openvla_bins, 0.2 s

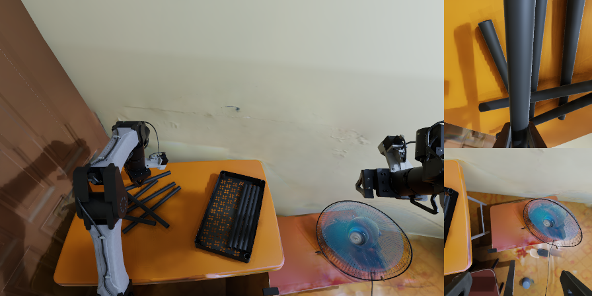R 408 101 607, 3 24 97, 100 4 -5, 92. L -313 129 865, -16 75 64, 59 60 -55, 16. Camera 819, 0 -69 -73

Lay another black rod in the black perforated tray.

128 128 128 128 128 128 255 144 129 125 125 125 117 0
